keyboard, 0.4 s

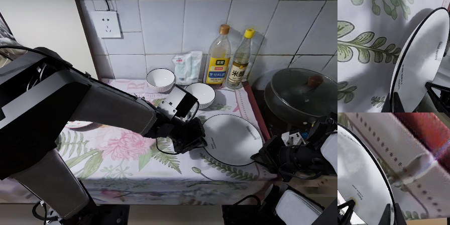R 252 508 246, -37 84 40, 53 54 -65, 8. L 105 511 297, 68 73 9, 72 -68 14, 4. Camera 544, -1 77 64, 100 1 0

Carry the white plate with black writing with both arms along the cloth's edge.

R> f2 z34 L> a1 f3 z30
